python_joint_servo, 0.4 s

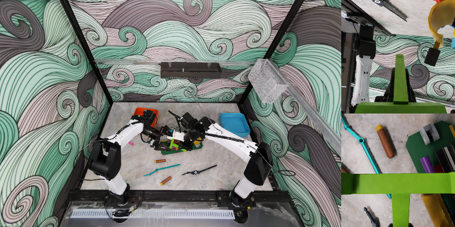R joints 45 99 86 -61 -18 -28, 230 -2 166, -1 41 -91, 97 -22 -11, 11. L joints -20 97 72 -58 65 -107, 242 50 194, -26 -87 -42, 97 -23 -13, 94. Camera -135 54 887, 65 0 -76, 1 -100 1
right.servo_j([0.787, 1.721, 1.504, -1.068, -0.316, -0.492])
right.gripper.move(0.011)
left.servo_j([-0.344, 1.686, 1.254, -1.006, 1.140, -1.872])
left.gripper.move(0.094)

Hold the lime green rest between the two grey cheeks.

right.gripper.move(0.000)
left.servo_j([-0.340, 1.684, 1.248, -0.978, 1.144, -1.879])
